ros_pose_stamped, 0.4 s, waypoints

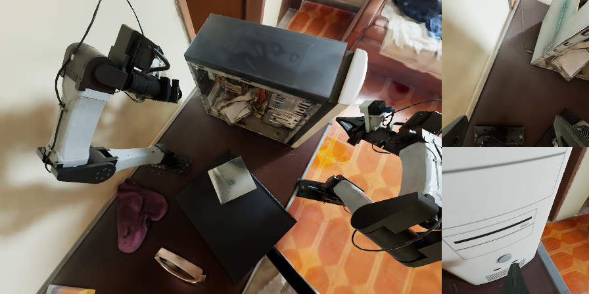R 245 -312 178, 58 73 -37, 78 -62 0, 0. L 196 292 295, 45 1 -89, 2 -100 0, 92. Camera -79 -2 713, 27 16 -95, 20 -97 -11
right_pose: {position: {x: 0.2455, y: -0.3117, z: 0.1778}, orientation: {x: -0.745, y: -0.359, z: -0.507, w: 0.243}}
right_gripper: {position: 0.0000}
left_pose: {position: {x: 0.1965, y: 0.2924, z: 0.2949}, orientation: {x: -0.973, y: -0.007, z: -0.231, w: 0.004}}
left_gripper: {position: 0.0922}

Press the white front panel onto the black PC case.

right_pose: {position: {x: 0.2437, y: -0.3071, z: 0.1822}, orientation: {x: -0.734, y: -0.357, z: -0.515, w: 0.260}}
left_pose: {position: {x: 0.1966, y: 0.2924, z: 0.2950}, orientation: {x: -0.973, y: -0.007, z: -0.231, w: 0.004}}
